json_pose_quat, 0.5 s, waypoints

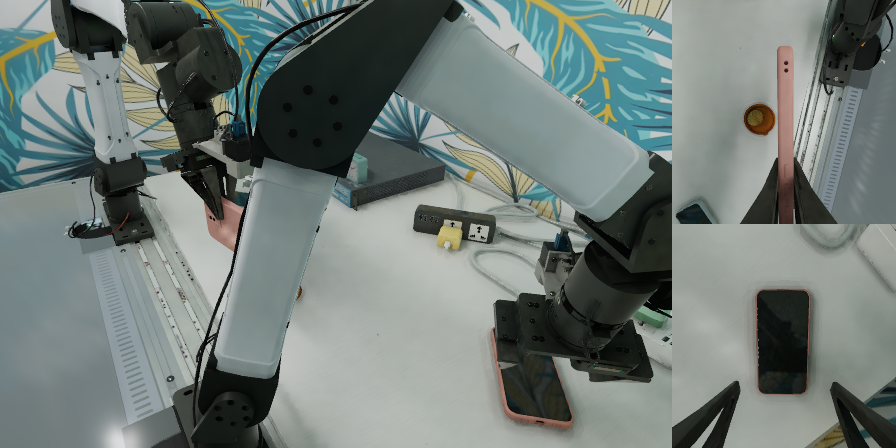R 333 -438 62, 23 25 -94, 72 -69 0, 93. L 95 -71 166, 7 -36 -93, -98 -21 1, 12. Camera -59 -598 432, 48 74 -48, 84 -54 0
{"right": {"position": [0.333, -0.438, 0.062], "rotation": [0.068, -0.905, -0.388, -0.158], "gripper": 0.093}, "left": {"position": [0.095, -0.071, 0.166], "rotation": [0.123, 0.766, -0.615, 0.143], "gripper": 0.012}}

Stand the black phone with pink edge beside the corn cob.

{"right": {"position": [0.334, -0.438, 0.063], "rotation": [0.068, -0.905, -0.388, -0.161]}, "left": {"position": [0.099, -0.071, 0.103], "rotation": [0.122, 0.765, -0.616, 0.143], "gripper": 0.000}}
